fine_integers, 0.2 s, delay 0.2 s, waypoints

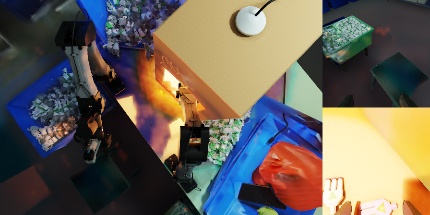R 360 -57 33, 70 -33 -64, -41 -91 2, 61. L -219 -4 173, -51 -74 -44, -82 57 -1, 55. Camera 79 -42 974, 4 6 -100, 80 -60 0
36016,-5670,3325,26188,-5548,12263,6124,-21857,-421,17309,9590,-18424,6107,5465

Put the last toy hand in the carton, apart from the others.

34125,-2147,8337,28333,-4179,14421,6226,-21832,-410,17275,9604,-18396,6107,5522
